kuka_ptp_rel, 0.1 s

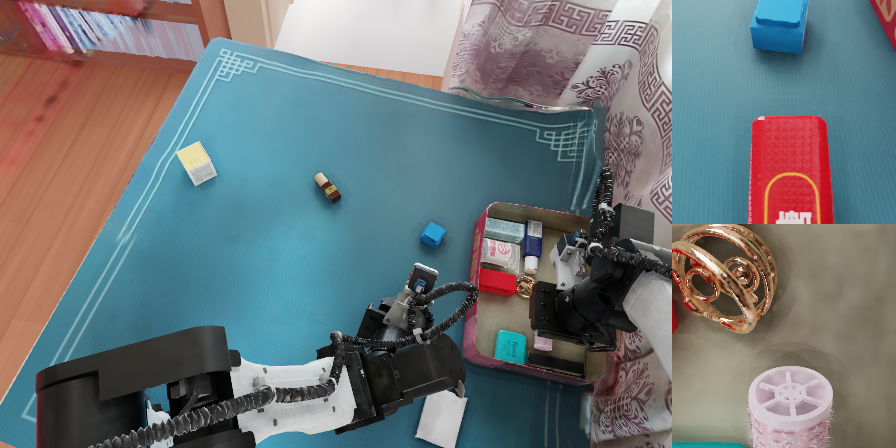R joints -1 105 68 -52 0 -6, 322 -234 39, 1 0 -100, 9 -100 0, 24. L joints -57 103 40 13 -38 -36, 292 -34 34, 79 -10 -60, -12 -99 1, 28. Camera 94 18 699, 40 13 -91, 30 -95 0

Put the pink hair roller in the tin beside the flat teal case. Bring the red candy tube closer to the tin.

R: PTP_REL {A1 0.01, A2 0.39, A3 -0.20, A4 0.30, A5 0.05, A6 0.01}
R: GRIP(12.4)
L: PTP_REL {A1 0.01, A2 0.31, A3 -0.09, A4 0.30, A5 0.01, A6 0.01}
L: GRIP(17.9)
